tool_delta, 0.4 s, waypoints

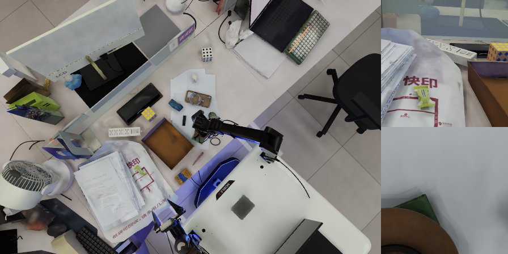R 84 1236 155, -10 99 13, 78 0 62, 25. L -134 1108 -237, -59 5 81, 80 -6 59, 88. Camera 1279, 0 99 13, 100 0 0

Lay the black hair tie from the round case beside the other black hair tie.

R500500499500500500485 L500500500
